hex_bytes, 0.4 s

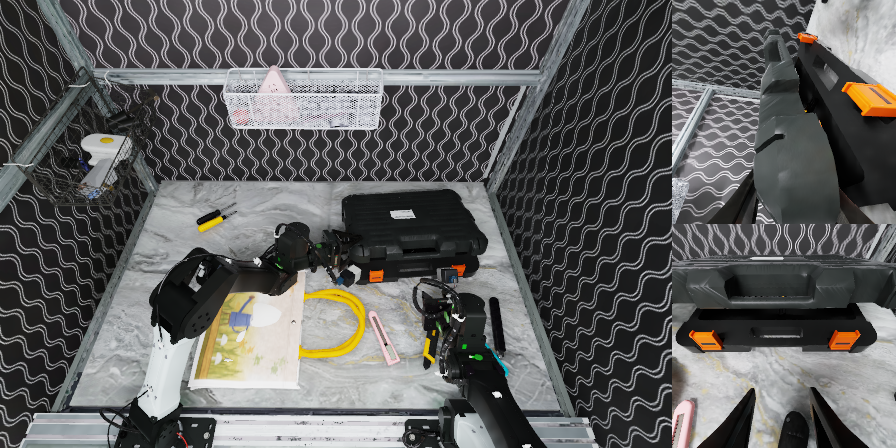R 235 794 414, -8 48 87, 100 1 8, 45. L 52 774 544, 91 19 37, -9 96 -26, 42. Camera 891, 0 78 62, 100 0 0

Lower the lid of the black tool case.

8008008008008008008148118D78048497EA8D79B4
